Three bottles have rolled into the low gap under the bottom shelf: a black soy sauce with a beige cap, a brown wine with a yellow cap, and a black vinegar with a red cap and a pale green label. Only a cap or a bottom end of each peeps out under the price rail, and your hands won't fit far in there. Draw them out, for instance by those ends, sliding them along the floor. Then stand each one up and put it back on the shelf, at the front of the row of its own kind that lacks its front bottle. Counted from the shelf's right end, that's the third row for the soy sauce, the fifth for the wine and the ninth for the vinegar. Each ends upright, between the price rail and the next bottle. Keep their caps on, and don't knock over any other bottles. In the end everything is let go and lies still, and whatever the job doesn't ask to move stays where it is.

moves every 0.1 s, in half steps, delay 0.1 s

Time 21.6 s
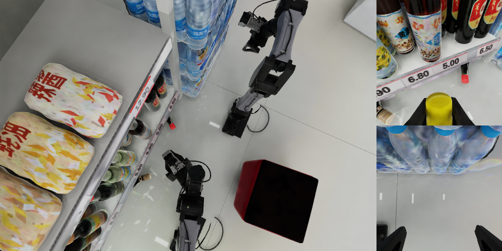C579 R568692385460589523541495591092 L479693257442541571578502562030

L476344481579480528490
L479352478577480524490
L479358475577482520490
L481364474575484516490
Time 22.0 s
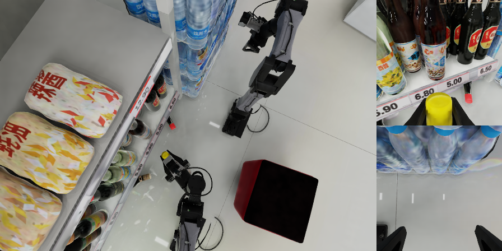C579 R568692385460589523541495591092 L476685257436519574576504565030

L485370472572486515490
L482386471565484515490
L481398474558484514490
L486374471563484511490
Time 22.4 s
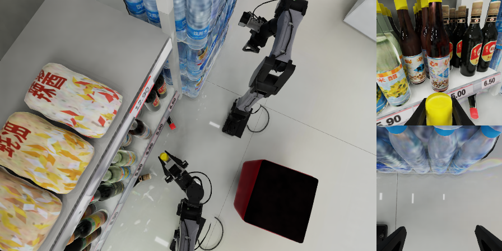C579 R568692385460589523541495591092 L475682256432501574574506567030

L490348465568484508490
L496316463575484507490
L502288462581488506490
L504268457580490504490
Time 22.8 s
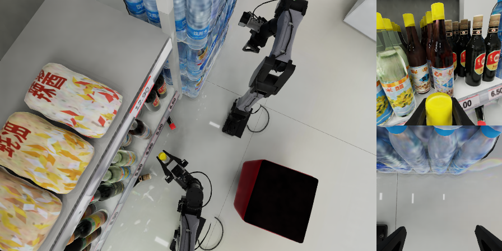C579 R568692385460589523541495591092 L473676256428490569568510572030

L507252451579494502490
L509250438578496501490
L508258427574498503490
L507272430568500504490
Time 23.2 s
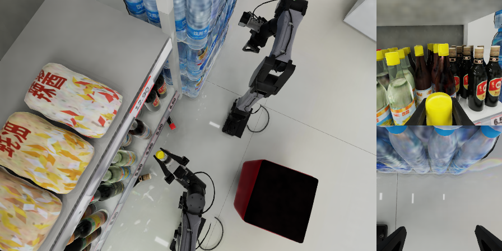C579 R568692385460589523541495591092 L474659257427479565565507576030

L508282436565504506490
L501300447560508506490
L491318459554510507490
L478338460553510505490
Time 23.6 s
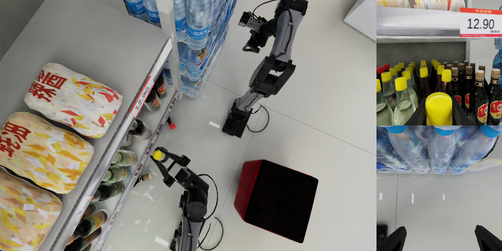C579 R568692385460589523541495591092 L474642257425471560562503578030

L465352460552510503490
L481370460551512502490
L502380462551518502490
L518384463552522503490
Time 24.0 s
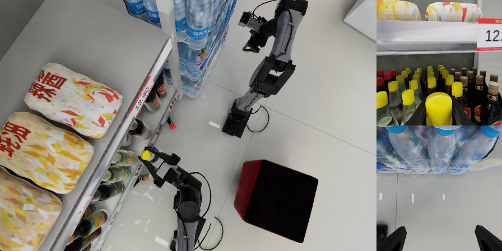C579 R568692385460589523541495591092 L466638256422471556557504582030

L520382462552522503490
L521380459554520502490
L520380457554520502490
L519378455556520502490
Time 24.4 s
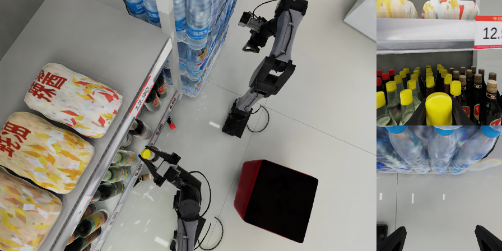C579 R568692385460589523541495591092 L467639257423471557558505581030

L519378455556520502490
L502382444557520503490
L485384435559520504490
L475376443562520505490
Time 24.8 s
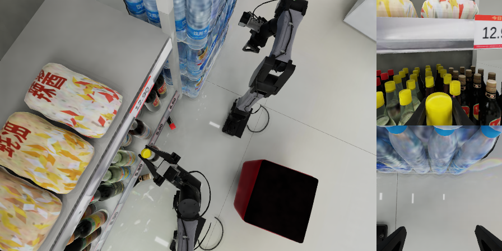C579 R568692385460589523541495591092 L466639258423471557559504581030

L475370450561518508490
L483368461562520509490
L485364469562522509490
L485364476561522512490
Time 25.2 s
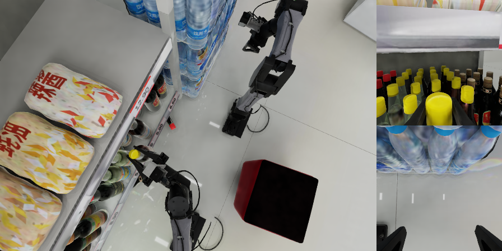C579 R568692385460589523541495591092 L457639257422470555557503582030

L483362477562522514490
L484356475563520516490
L485352472563518516490
L487350468566516516490
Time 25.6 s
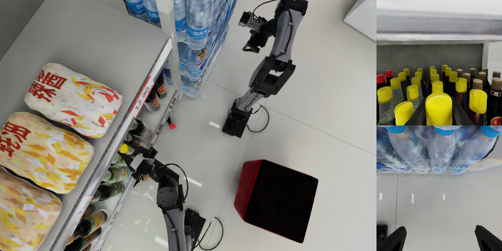C579 R568692385460589523541495591092 L447642263422471556558503582030

L489348463566514516490
L495356457565512515490
L503360451564512513490
L509370450561512512490
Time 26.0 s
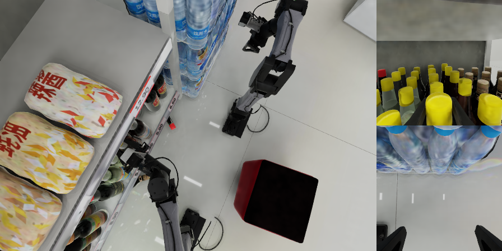C579 R568692385460589523541495591092 L442645267423472557559502581030

L512376450560510510490
L511392453555508509490
L510408456550508509490
L508426461542506506490
